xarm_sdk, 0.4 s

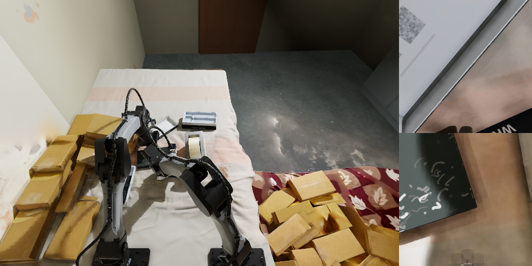R 355 51 19, 43 -11 -90, -13 -99 6, 0. L 495 153 20, 9 -29 -95, -7 -96 28, 0. Camera -94 -64 849, 63 -1 -78, 0 -100 1
right.set_servo_cartesian([354.8, 50.6, 18.9, 176.1, -26.1, -5.8])
right.set_gripper_position(0)
left.set_servo_cartesian([494.7, 152.5, 20.3, 163.5, -6.1, -2.3])
left.set_gripper_position(0)

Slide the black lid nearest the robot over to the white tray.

right.set_servo_cartesian([373.3, 54.7, 13.3, 176.8, -26.8, -6.3])
